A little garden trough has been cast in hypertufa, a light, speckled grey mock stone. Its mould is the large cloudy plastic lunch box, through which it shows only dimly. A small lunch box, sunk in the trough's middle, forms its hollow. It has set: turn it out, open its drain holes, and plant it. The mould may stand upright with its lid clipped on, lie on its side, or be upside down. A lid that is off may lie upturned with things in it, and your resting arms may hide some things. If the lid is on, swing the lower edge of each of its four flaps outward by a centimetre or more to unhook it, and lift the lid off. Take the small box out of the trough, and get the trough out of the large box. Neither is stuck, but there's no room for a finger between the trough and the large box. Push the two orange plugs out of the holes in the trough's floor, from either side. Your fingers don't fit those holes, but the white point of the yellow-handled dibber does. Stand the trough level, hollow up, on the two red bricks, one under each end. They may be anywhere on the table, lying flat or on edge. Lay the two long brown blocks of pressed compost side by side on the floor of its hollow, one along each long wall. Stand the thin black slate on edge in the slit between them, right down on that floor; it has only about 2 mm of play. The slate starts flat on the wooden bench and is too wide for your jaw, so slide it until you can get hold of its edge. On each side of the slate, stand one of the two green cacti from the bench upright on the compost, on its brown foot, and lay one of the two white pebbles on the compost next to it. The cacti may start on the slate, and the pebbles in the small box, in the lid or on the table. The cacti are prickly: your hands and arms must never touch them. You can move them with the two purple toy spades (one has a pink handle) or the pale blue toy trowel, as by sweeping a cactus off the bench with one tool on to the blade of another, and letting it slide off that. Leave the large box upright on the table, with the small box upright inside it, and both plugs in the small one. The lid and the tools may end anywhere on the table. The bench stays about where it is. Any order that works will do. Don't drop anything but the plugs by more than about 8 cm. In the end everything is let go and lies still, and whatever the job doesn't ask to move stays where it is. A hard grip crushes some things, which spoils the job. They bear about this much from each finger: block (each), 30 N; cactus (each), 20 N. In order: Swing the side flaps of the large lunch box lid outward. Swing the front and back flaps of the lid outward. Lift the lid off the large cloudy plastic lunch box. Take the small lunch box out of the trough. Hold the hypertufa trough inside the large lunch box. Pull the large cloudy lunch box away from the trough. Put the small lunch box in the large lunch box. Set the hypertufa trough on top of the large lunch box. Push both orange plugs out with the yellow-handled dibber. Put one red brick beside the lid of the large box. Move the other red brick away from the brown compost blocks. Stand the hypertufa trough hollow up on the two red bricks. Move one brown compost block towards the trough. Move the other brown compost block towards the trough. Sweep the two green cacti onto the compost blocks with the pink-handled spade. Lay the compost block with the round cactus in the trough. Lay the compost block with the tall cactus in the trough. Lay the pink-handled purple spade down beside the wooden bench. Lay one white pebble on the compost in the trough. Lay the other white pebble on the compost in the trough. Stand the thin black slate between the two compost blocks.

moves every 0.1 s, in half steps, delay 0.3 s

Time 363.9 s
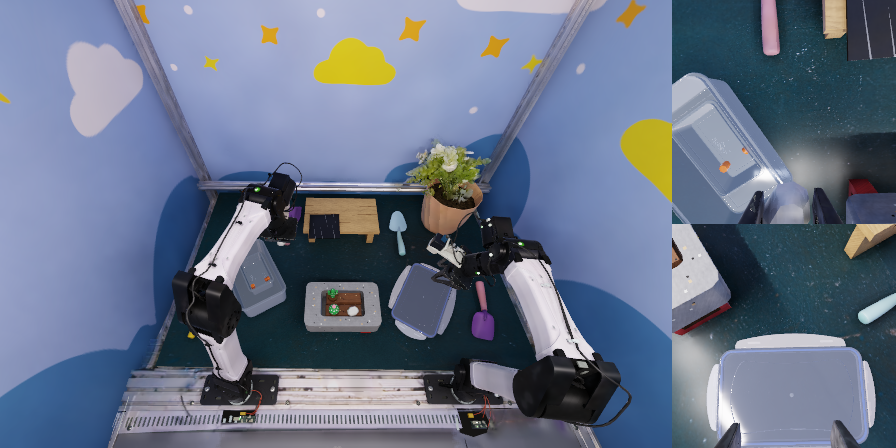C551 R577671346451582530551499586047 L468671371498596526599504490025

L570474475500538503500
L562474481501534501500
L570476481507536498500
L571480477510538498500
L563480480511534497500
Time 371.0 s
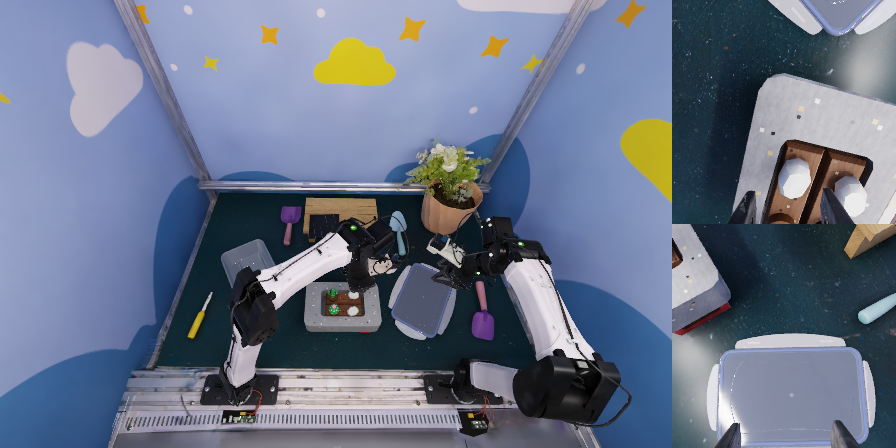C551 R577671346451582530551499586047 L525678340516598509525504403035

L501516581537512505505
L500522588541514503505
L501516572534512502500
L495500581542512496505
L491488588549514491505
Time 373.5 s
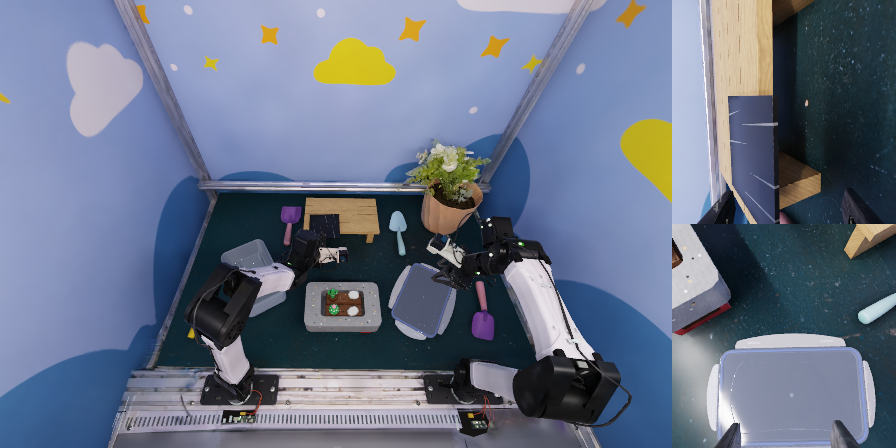C551 R577671346451582530551499586047 L496698389533550580499585447059

L521478536513502493500
L518480533511502491500
L518488533510502493500
L518492531508500494500
L518492531507500496500
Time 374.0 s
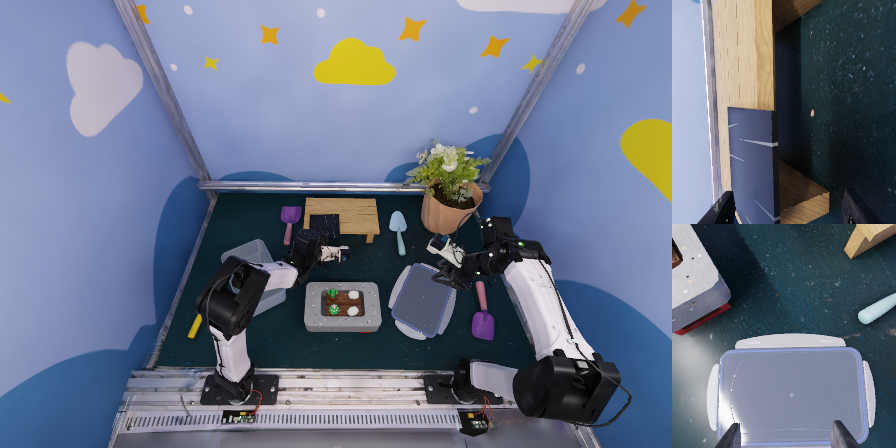C551 R577671346451582530551499586047 L499699393535547581499586450059

L519490532508500494500
L518488528508500494500
L513490521507500496500
L512488517507500496500
L512486517507500496500
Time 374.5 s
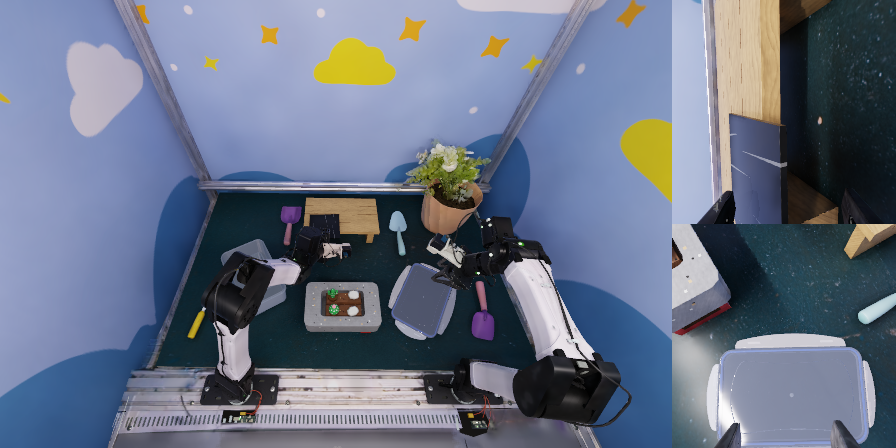C551 R577671346451582530551499586047 L500701396535547581499587450059

L512488517507500496500
L510488515507500496500
L509490511507500496500
L507492507
L504494504
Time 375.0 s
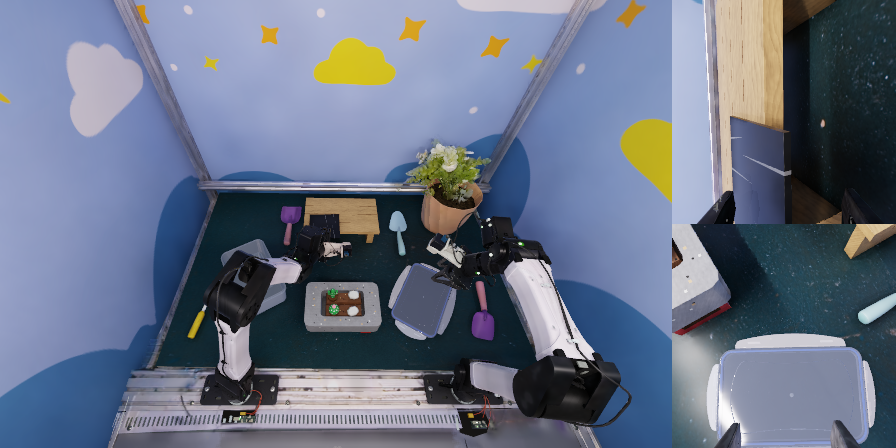C551 R577671346451582530551499586047 L501700397536546581500587451059

L504496501
hold
hold
hold
hold
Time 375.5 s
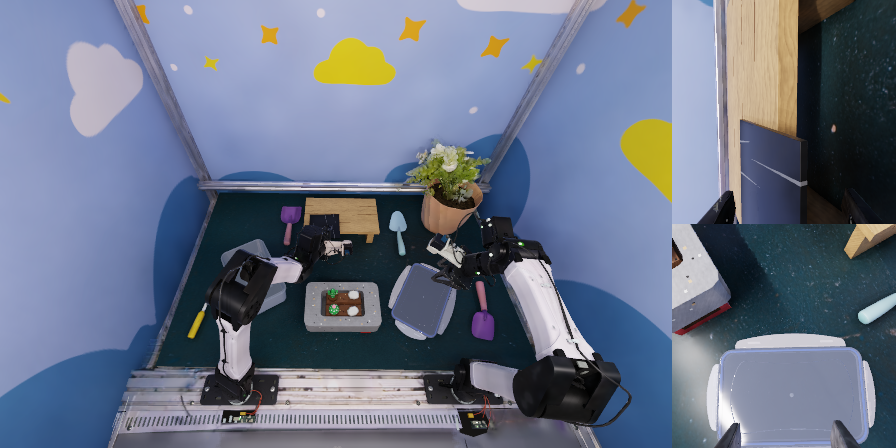C551 R577671346451582530551499586047 L501699398536543582501588453059

L500502500499500499460
L500502500499500499460
L500502500499500501472
L501502499499500501492
hold
L497506497
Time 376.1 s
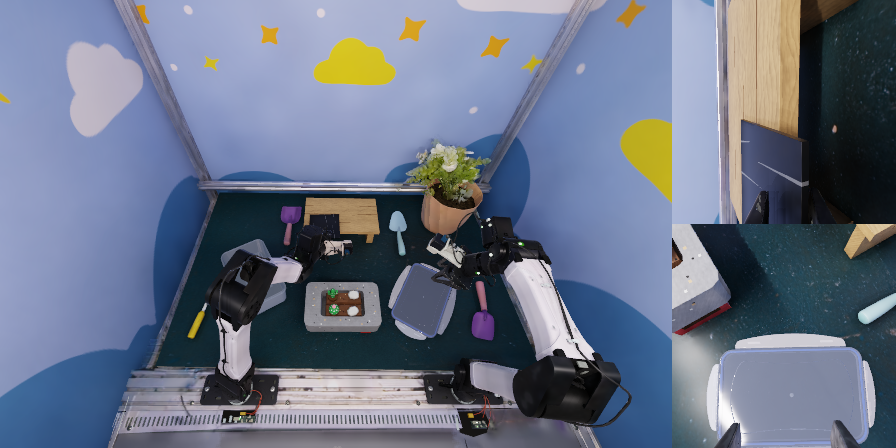C551 R577671346451582530551499586047 L501699398536543582501588453016

L496508496
L496508496
L497492497497500500487
L497476497497500500487
L494472495493500502490
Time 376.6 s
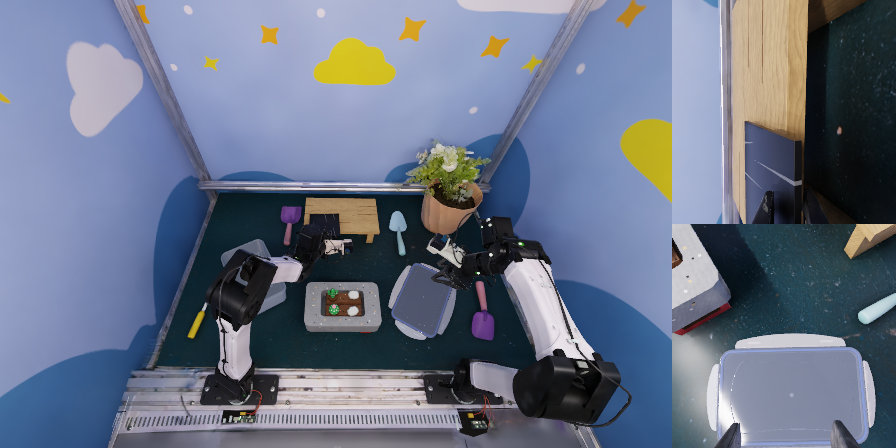C551 R577671346451582530551499586047 L502698399537542583502589454014

L491502483479500505500
L491498489480502506500
L491486495483502506500
L491458480485502505497
L492432465487502502497
